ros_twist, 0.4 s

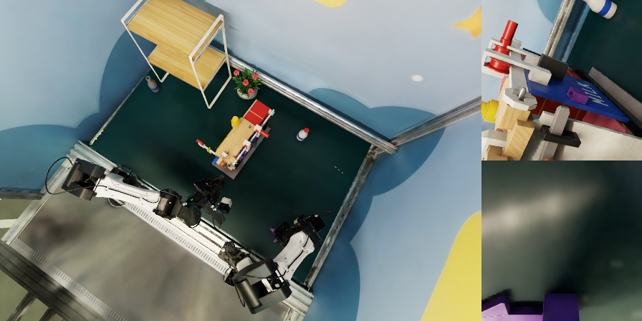R 170 -391 30, -25 9 -97, -30 -95 -1, 16. L 233 -67 181, 95 -23 -21, -29 -40 -87, 17. Camera 183 -180 1007, 18 11 -98, 53 -84 1

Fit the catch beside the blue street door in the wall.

right_twist: {linear: {x: 0.038, y: 0.054, z: 0.090}, angular: {x: 0.24, y: -0.29, z: 0.27}}
right_gripper: {position: 0.000}
left_twist: {linear: {x: 0.000, y: 0.000, z: 0.000}, angular: {x: 0.00, y: 0.00, z: 0.00}}
left_gripper: {position: 0.017}
